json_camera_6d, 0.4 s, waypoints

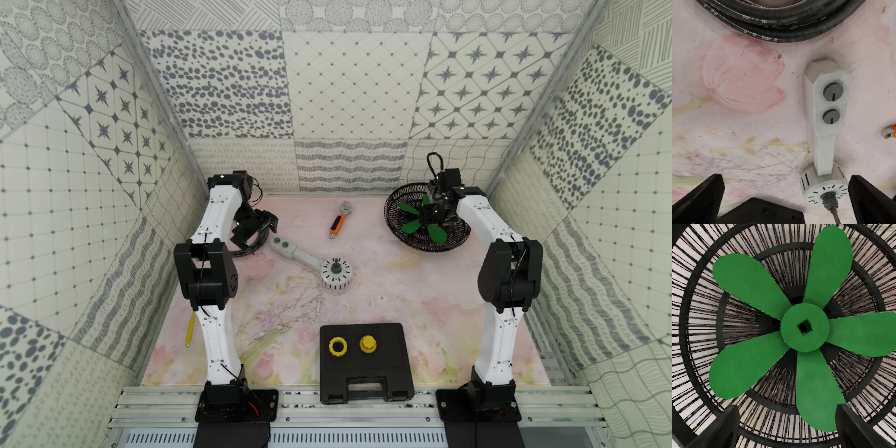R 323 -14 990, -3 22 97, 99 -10 6, 67. L -230 53 910, 20 61 77, 63 -68 37, 91. Camera 875, 1 -63 -78
{"right": {"position": [0.323, -0.014, 0.990], "rotation": [-0.108, -0.970, 0.219, 0.994, -0.098, 0.057], "gripper": 0.067}, "left": {"position": [-0.230, 0.053, 0.910], "rotation": [-0.753, -0.406, 0.518, 0.626, -0.684, 0.374], "gripper": 0.091}}

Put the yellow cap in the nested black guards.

{"right": {"position": [0.275, 0.042, 0.926], "rotation": [-0.310, -0.925, 0.219, 0.944, -0.273, 0.184], "gripper": 0.068}, "left": {"position": [-0.230, 0.053, 0.910], "rotation": [-0.753, -0.406, 0.517, 0.626, -0.685, 0.373], "gripper": 0.092}}
